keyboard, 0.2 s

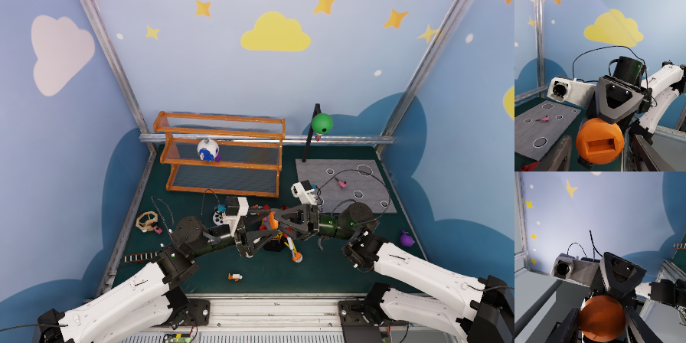R 59 529 286, -99 -16 4, -15 97 19, 41. L 42 530 278, 95 -14 26, 24 -17 -96, 59. Camera 882, 2 77 64, 100 -2 0

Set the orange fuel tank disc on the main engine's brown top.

R> x13 L> a10 f5 s5 k1 e1 j1
